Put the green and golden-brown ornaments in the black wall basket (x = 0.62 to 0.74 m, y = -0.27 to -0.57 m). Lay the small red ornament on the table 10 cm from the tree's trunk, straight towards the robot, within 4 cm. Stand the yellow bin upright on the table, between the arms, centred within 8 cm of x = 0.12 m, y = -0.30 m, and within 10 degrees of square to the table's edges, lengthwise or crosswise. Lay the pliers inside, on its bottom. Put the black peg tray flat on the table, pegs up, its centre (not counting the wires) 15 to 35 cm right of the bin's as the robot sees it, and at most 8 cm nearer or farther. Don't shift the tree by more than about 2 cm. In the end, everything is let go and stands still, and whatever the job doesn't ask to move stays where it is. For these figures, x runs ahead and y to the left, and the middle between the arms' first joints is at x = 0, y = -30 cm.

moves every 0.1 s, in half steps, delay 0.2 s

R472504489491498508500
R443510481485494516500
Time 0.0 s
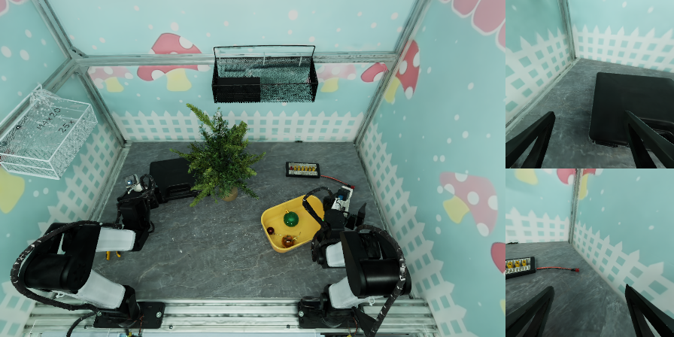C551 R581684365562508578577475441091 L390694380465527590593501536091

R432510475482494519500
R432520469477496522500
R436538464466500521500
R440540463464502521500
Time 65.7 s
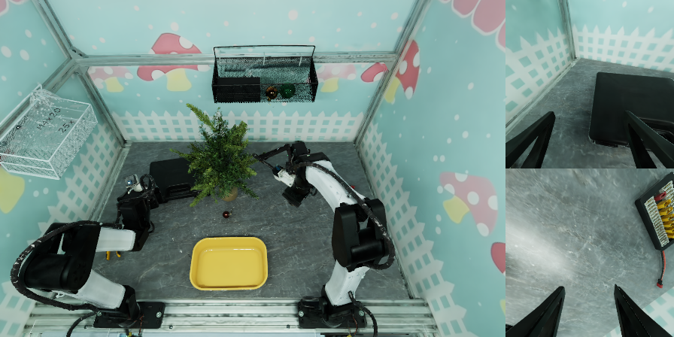C551 R535694376501598520564485575063 L390694380465527590593501536091

R520510573500458494500
R521512573498456493508
R521512575498454493508
R518512572497458495505
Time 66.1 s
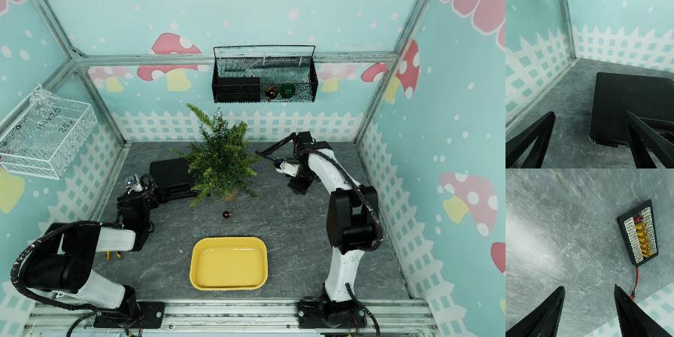C551 R539695387501598521549481585066 L390694380465527590593501536091

R520516573495458494505
R519516568495458494505
R516518563495460494500
R510520536493468496500
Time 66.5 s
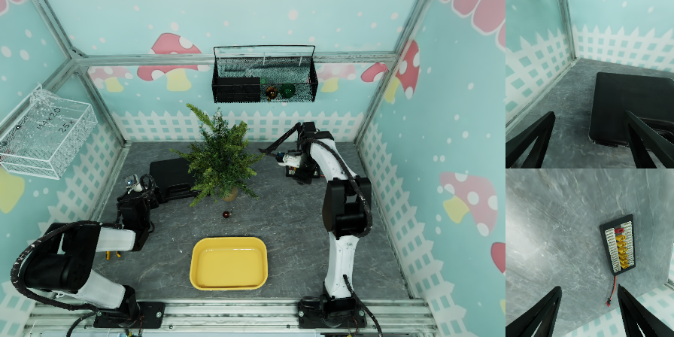C551 R543695398502597523534478592072 L390694380465527590593501536091

R506520527492472498500
R505518525492476498500
R507518531494478498500
R506522527494480500500
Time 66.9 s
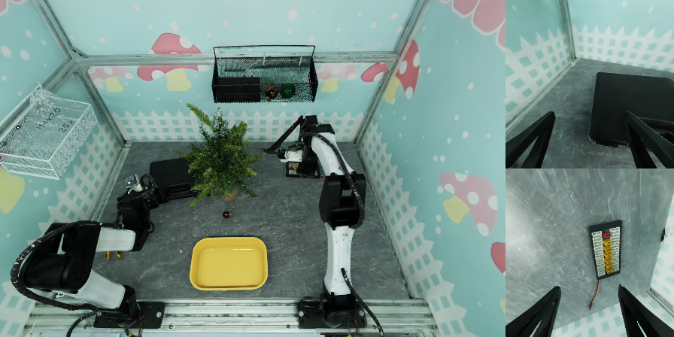C551 R545695406503597523518477596073 L390694380465527590593501536091

R507524519492484500500
R504524514491486501500
R502524513493486502500
R502524513493486502500
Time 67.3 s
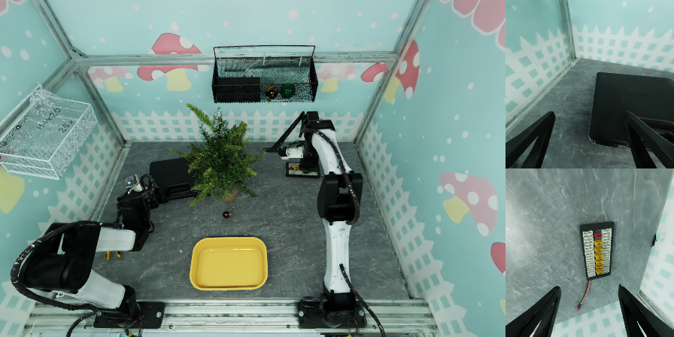C551 R547695411503597524511476596073 L390694380465527590593501536091

R502524513493488502500
R500522513493490502500
R499524504493492504500
R497526497493494504500
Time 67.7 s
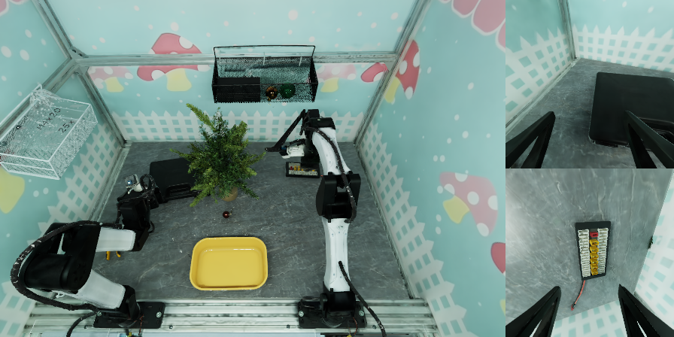C551 R548694414503597525507475597073 L390694380465527590593501536091

R497526495493496504500
R497524497493496504500
R496524499494496505500
R496522499494498505500
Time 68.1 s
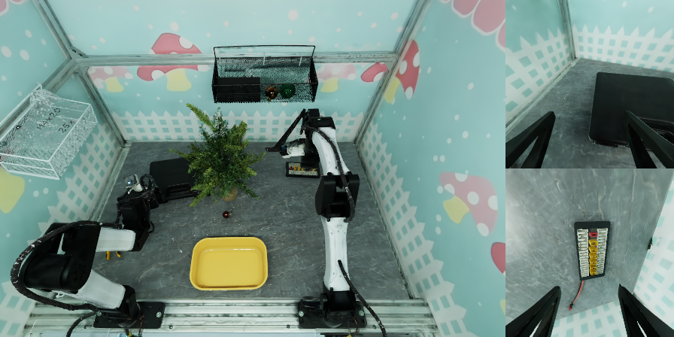C551 R548695414503597524505476597073 L390694380465527590593501536091

R498516501
R498510501
hold
R499496502
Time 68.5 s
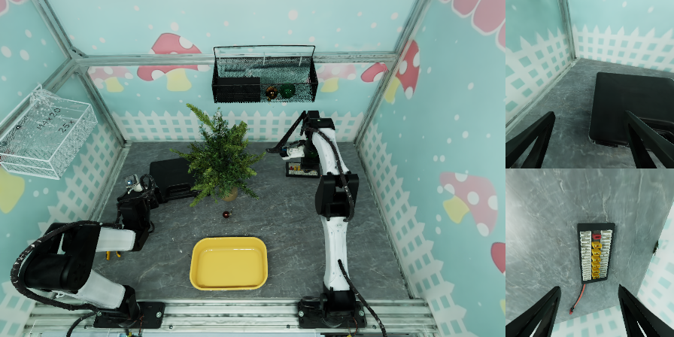C551 R548698413501598521505479598073 L390694380465527590593501536091

R499492502
R499492502
R499492502
R499494502
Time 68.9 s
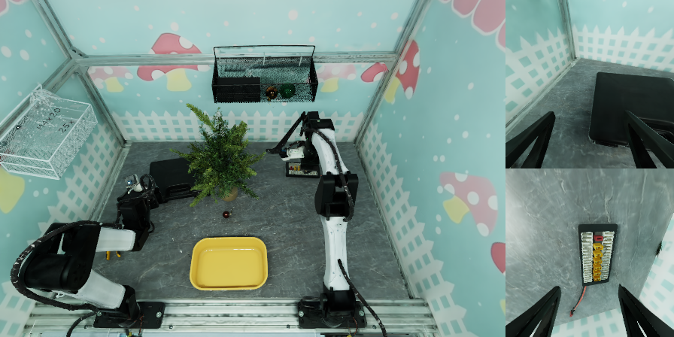C551 R547698413500598521505479598073 L390694380465527590593501536091

hold
hold
hold
hold
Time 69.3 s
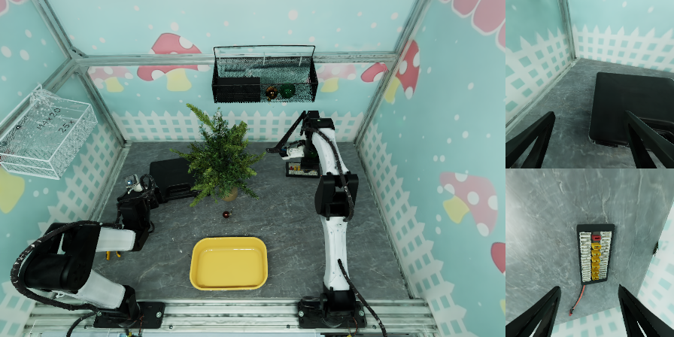C551 R547698414500598521505479598073 L390694380465527590593501536091

R505530504
R512558510
R512582514
R511580524504498499500
R507568531509498499500
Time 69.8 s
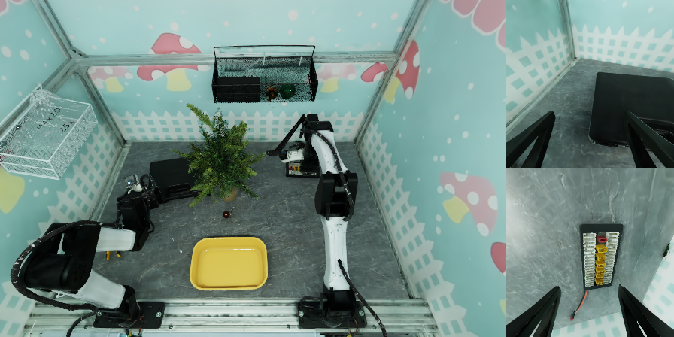C551 R548705412501599517505483598073 L390694380465527590593501536091

R504572528506498500500
R502556520
R502538513
R502520507
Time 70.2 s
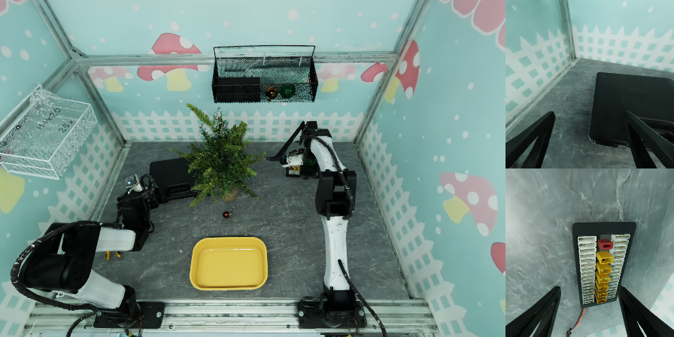C551 R549714416501598520505480598073 L390694380465527590593501536091

R501514502
R502514501
R502514499
R501512496
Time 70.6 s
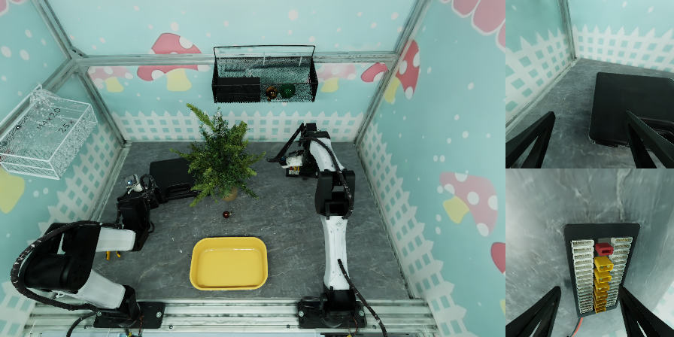C551 R549715417501598521505479598073 L390694380465527590593501536091

R501510496
R501508498498500499460
R500502500500500500460
R500500500500500500460
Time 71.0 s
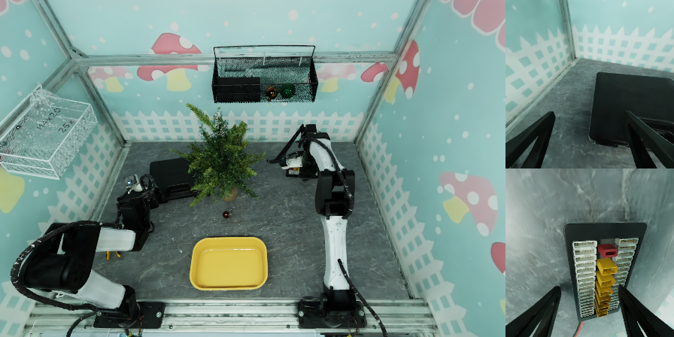C551 R549716416501598521505479598056 L390694380465527590593501536091

R500500500498500499460
R501500498498500499460
R500500500500500500460
R499484496
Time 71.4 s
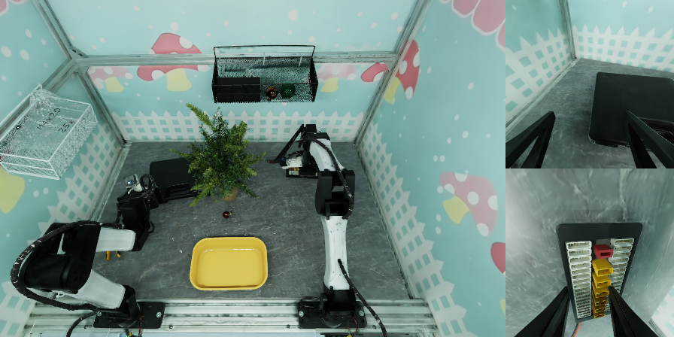C551 R549716417501598521505479598048 L390694380465527590593501536091

R500468492
R500452487
R499436483
R499420483
R500406487
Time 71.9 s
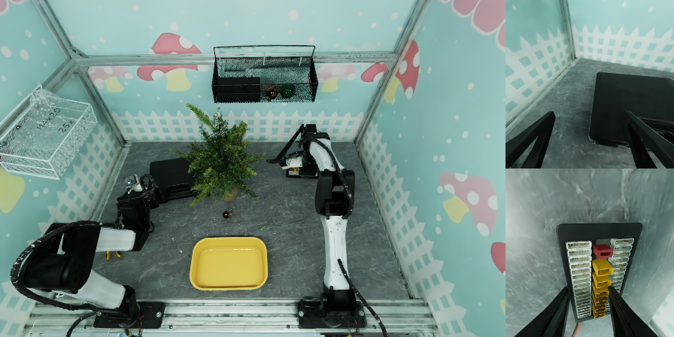C551 R549716416501598519505481598048 L390694380465527590593501536091

R499410498509500499490
R499420504511500499490
R499432504511500499490
R500440506513500500490
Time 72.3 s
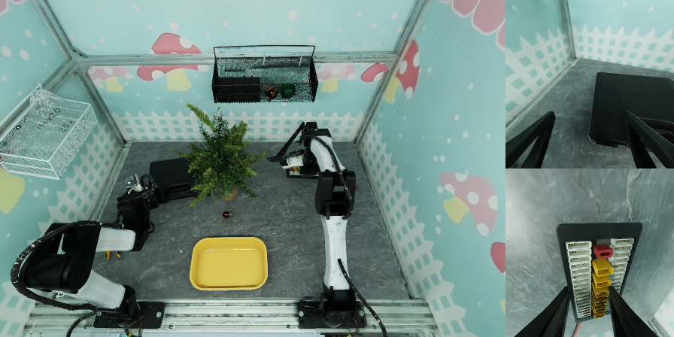C551 R549712413501599516505484599048 L390694380465527590593501536091

R500444508513500500490
R499444510513500500490
R500446508513500500490
R500452508513500500490
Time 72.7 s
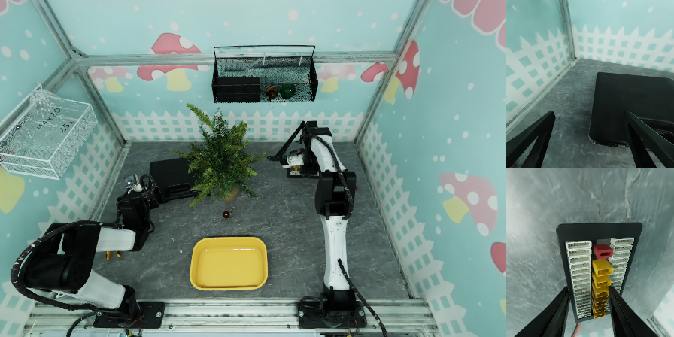C551 R549710413501599516505484599048 L390694380465527590593501536091

R500466508509500499490
R499490504
R500512500
R501520498
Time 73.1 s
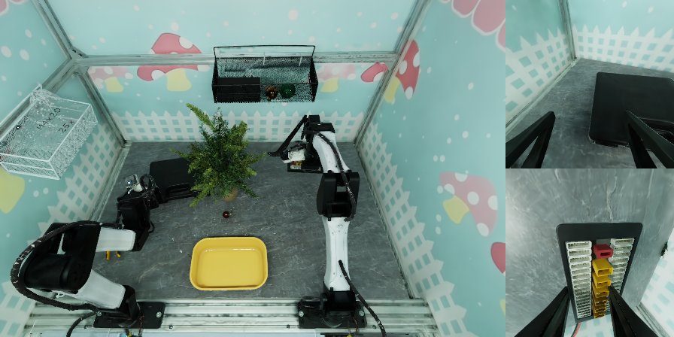C551 R549702414500597522505478597048 L390694380465527590593501536091

R501520498
R501518498
R499518498
R499518498
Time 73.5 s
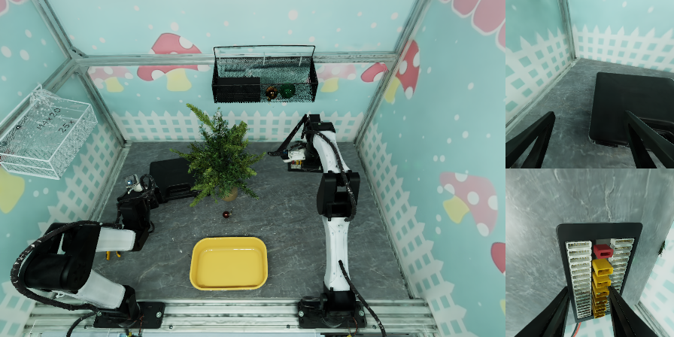C551 R549702414501598522505478597048 L390694380465527590593501536091

R499518498
R501518498
R501516498
R501510498
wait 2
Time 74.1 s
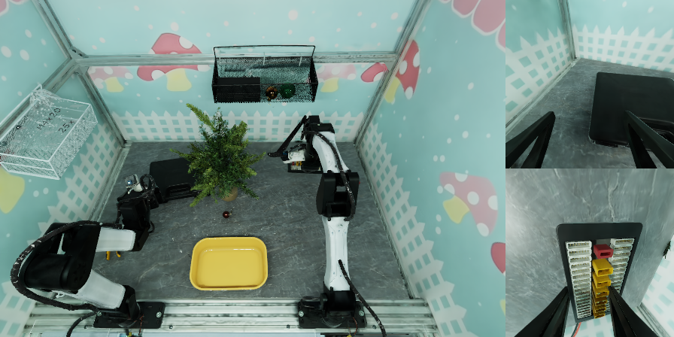C551 R549704414501598520505480598048 L390694380465527590593501536091

hold
R495500469500498500490
R491500441500494500490
R487488419504492501490
R488450459516494501490
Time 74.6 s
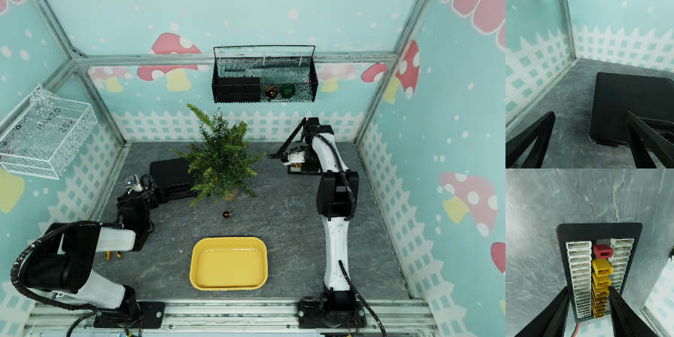C551 R550711408502599514505486599048 L390694380465527590593501536091

R482430478527492502490
R480438475526490504490
R480460442518490503490
R483466453514490502490
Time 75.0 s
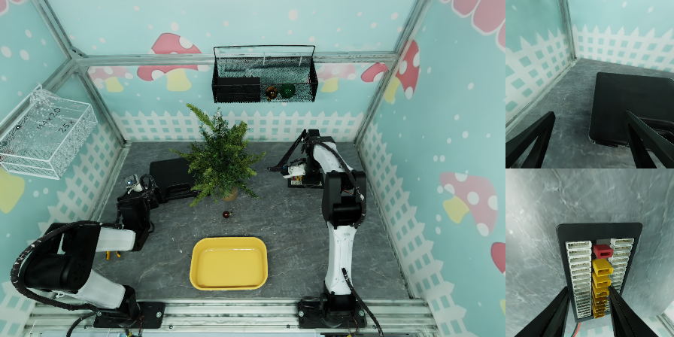C551 R549708397501599516502484599048 L390694380465527590593501536091

R481464459516490503490
R479464458516490503490
R478466437514490502490
R480466454511490504490
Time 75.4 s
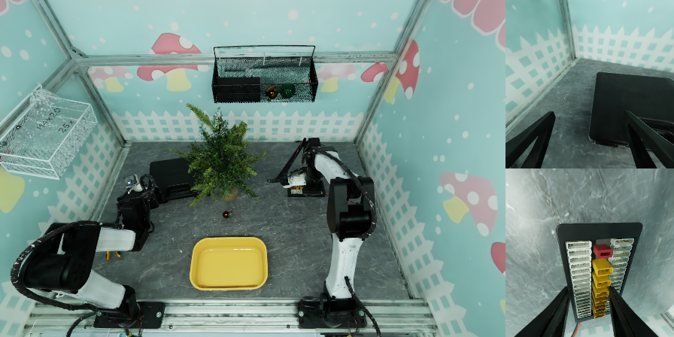C551 R547709385501599516499484599048 L390694380465527590593501536091

R480466454513490504490
R482472450513490504490
R480476427511490504490
R480474448510490503490
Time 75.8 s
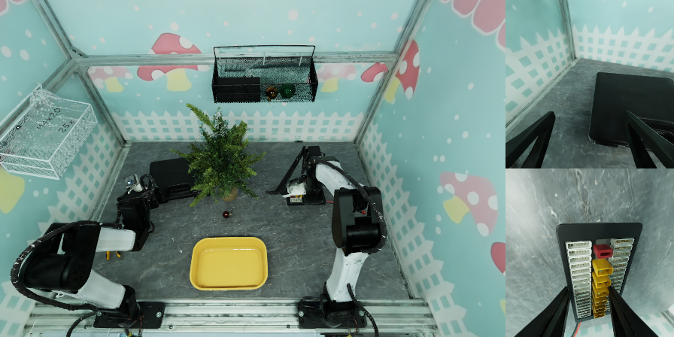C551 R546707376500599517496483599048 L390694380465527590593501536091

R479474452511490504490
R480478448511492504490
R479484425507490504490
R483480445507492504490
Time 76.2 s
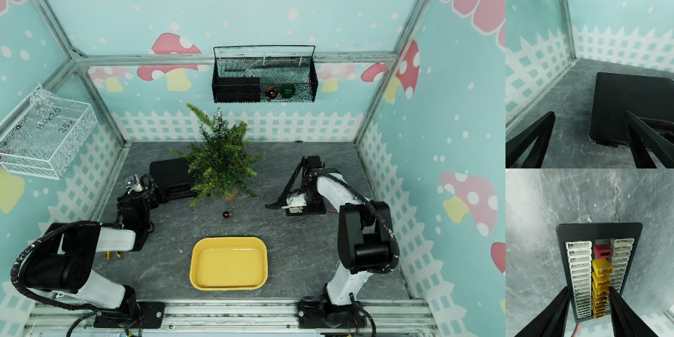C551 R543707364500598518492482598048 L390694380465527590593501536091

R485480447507492504490
R483484438507492504490
R479488418505492504490
R483486440505494504490
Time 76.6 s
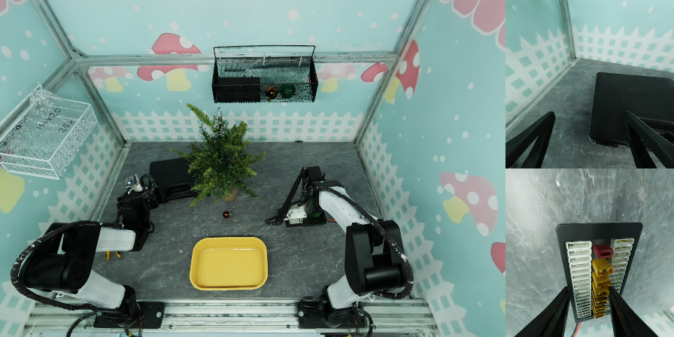C551 R542706353499598519488481597048 L390694380465527590593501536091

R485486441505496504490
R486490435503496503490
R483494418
R488490438
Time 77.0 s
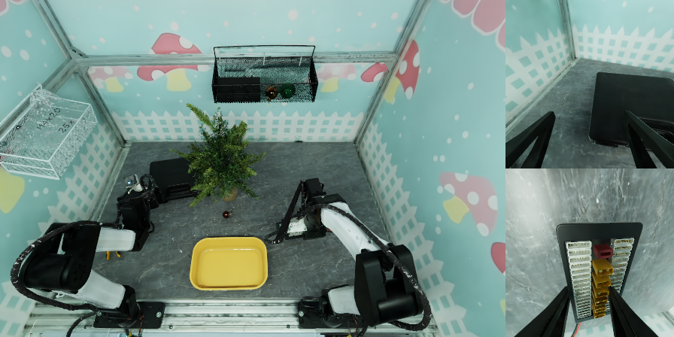C551 R539706341497598520483480596048 L390694380465527590593501536091

R492496437502500501490
R492502429500500500490
R491506420500498500490
R493524435
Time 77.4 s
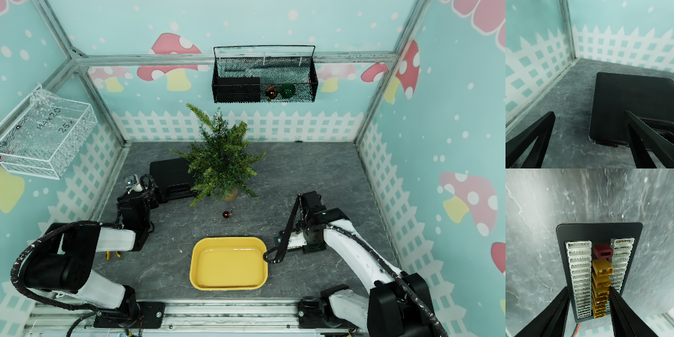C551 R537706330496598521480479596048 L390694380465527590593501536091

R498546453500502500490
R501558475
R499552496503506503490
R493524515509506505490
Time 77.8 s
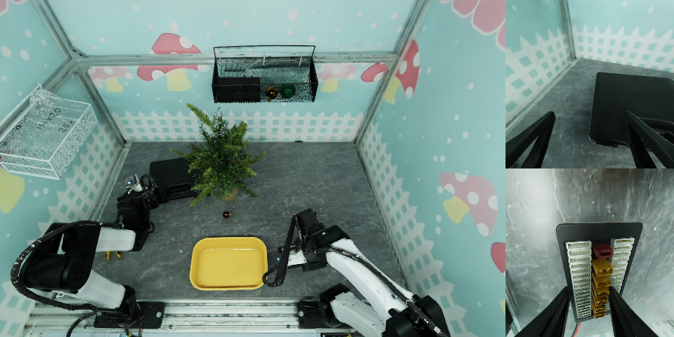C551 R537711320497598518477482596048 L390694380465527590593501536091

R489506522511504505490
R493500515507504504490
R496500507
hold
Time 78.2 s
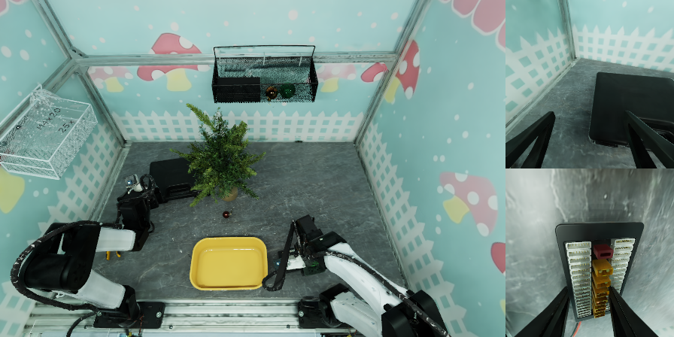C551 R537716320496598519478480595048 L390694380465527590593501536091

hold
R498498501501502502531
R498498499501500502531
R498498499501500502528
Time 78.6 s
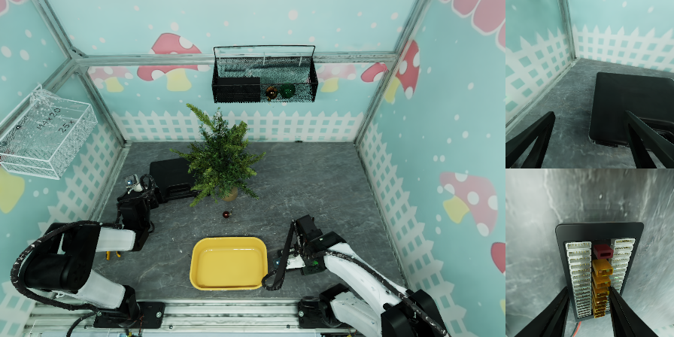C551 R537716320496598520479479596049 L390694380465527590593501536091

hold
R500476492
R502454486
R502424488
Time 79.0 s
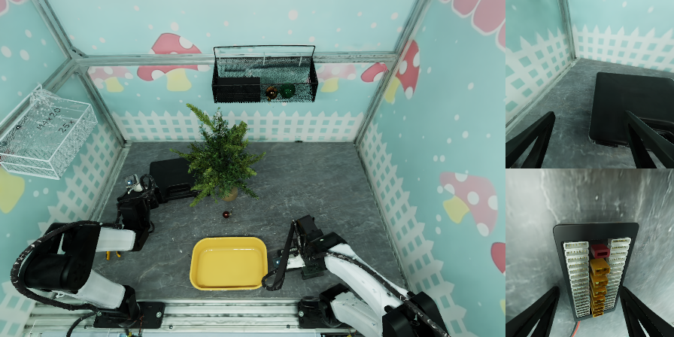C551 R536715321495597522479478595077 L390694380465527590593501536091

R501404490
R502396488
R503396482492500498500
R506430481491500495500
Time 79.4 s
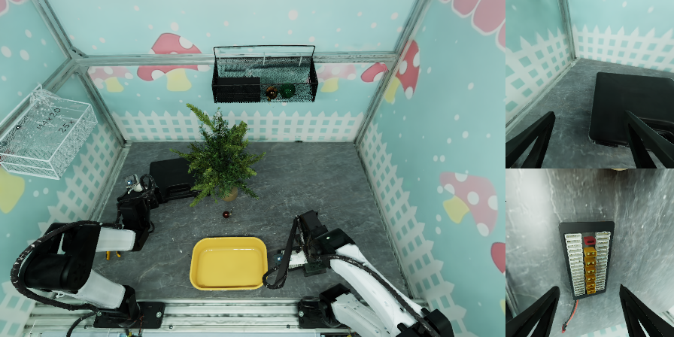C551 R536702322494596526480474594077 L390694380465527590593501536091

R506466479491498495500
R507494477489498495500
R507498485493498496500
R502496492
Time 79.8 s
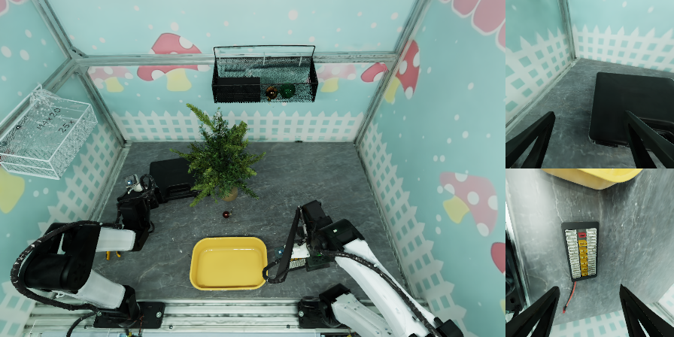C551 R536694320495597523480476595077 L390694380465527590593501536091

R501494496
R500494500
R499492502
R499494504
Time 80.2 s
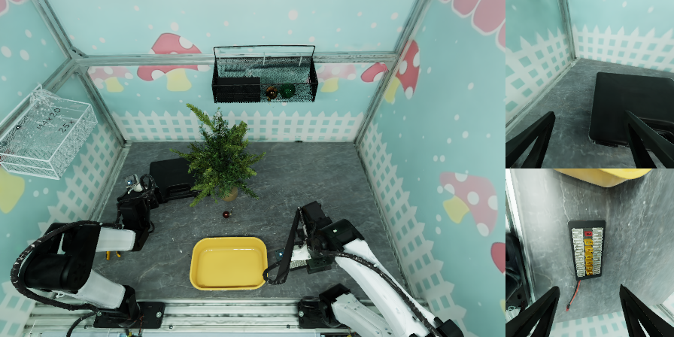C551 R537694319495598522479478595077 L390694380465527590593501536091

R499496502
hold
hold
L487506473487500496494
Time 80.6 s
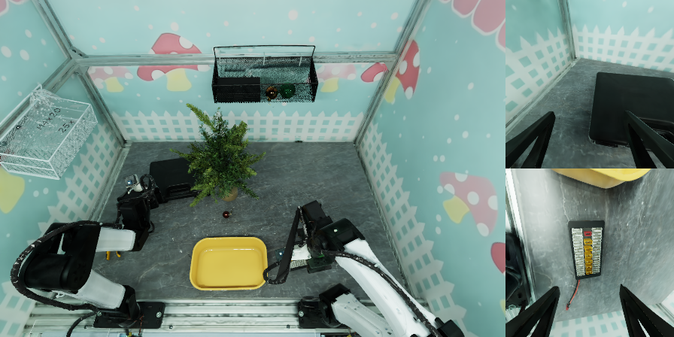C551 R537693319495597522479477595077 L390694380465527590593501536091

L475510444474500490494
L475510444474500490500
L475526432464502487494
L478556422450504485494
L484558430454504486500
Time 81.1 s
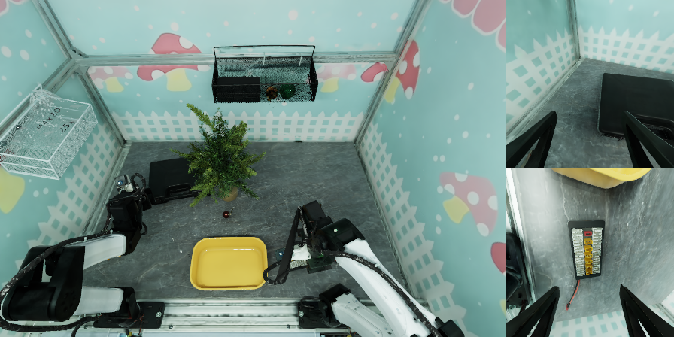C551 R537693319495597522479477595077 L386689374464532588593500538083

L484550424455504484494
L485550420451506483494
L485538433459504485500
L486526431459506483494
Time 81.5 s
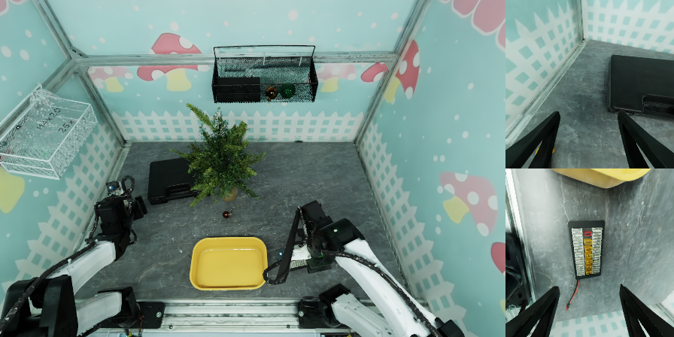C551 R537693319495597522479477595077 L381696363467552579592501538075

L485528424455508482494
L488524436462506486500
L491520433462508486494
L497522434462510486494
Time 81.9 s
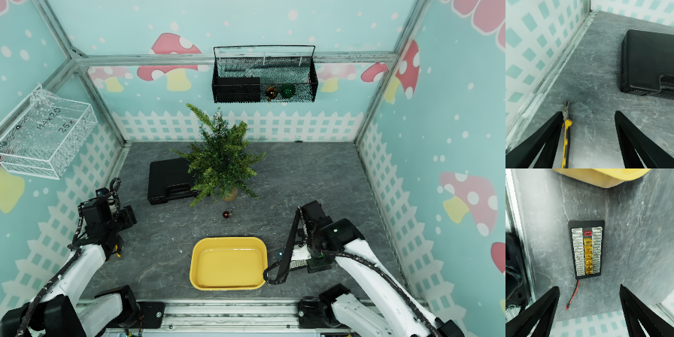C551 R537693319495597522479477595077 L375697352469566568591501541069

L493516435465510485500
L498510453476508490500
L506508460480510490494
L505506464481510492494
